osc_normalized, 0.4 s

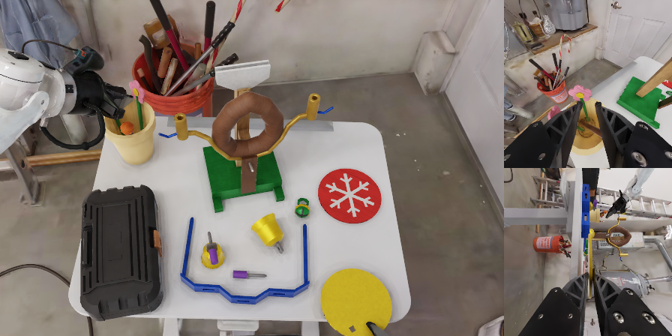R 236 -257 21, 89 46 1, -1 0 100, 4. L 625 204 184, 57 -46 -68, -63 -78 1, 27. Camera 7 -15 868, 56 -3 -83, -1 -100 3

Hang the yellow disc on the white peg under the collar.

[0.001, -0.001, 0.154, 0.000, 0.000, 0.000, 1.00, 0.000, 0.000, 0.000, 0.000, 0.000, 0.000, 0.34]
